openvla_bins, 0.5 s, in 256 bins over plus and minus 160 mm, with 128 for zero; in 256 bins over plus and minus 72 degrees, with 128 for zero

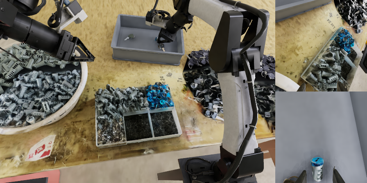R 107 -249 722, -37 18 91, 33 -89 31, 33. L -146 -98 439, 65 23 72, 68 25 -69, 39. Camera 523, 6 -49 -87

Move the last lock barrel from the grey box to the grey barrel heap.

128 128 128 128 128 128 94 108 104 141 114 139 124 112
